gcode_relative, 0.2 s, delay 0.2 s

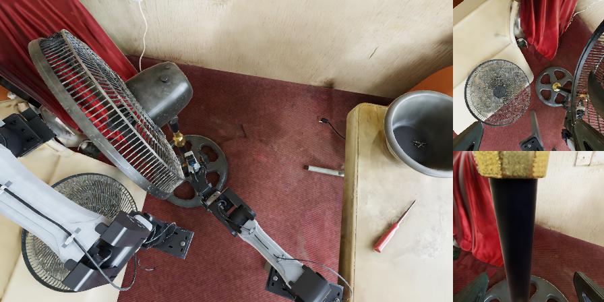R 334 293 -221, 74 67 -6, 67 -74 0, 91. L 97 490 311, 24 44 -87, 87 -49 0, 92. Camera 52 23 799, 32 11 -94, 32 -95 0

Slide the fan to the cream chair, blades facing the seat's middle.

T1 G91 G1 X-20.7 Y-19.5 Z2.0 A-1.6 B1.7 C0.0 S92.2
